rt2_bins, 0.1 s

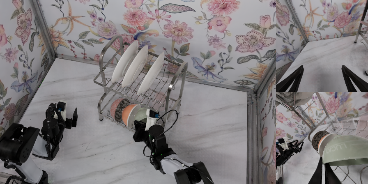R 342 -26 153, 69 67 -28, 47 -71 -52, 5. L 363 323 112, 98 13 -16, 10 -98 -18, 94. Camera -251 -175 1204, 58 14 -80, 24 -97 0

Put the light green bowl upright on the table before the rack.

0 128 128 128 128 128 128 255 128 128 128 128 128 128 0
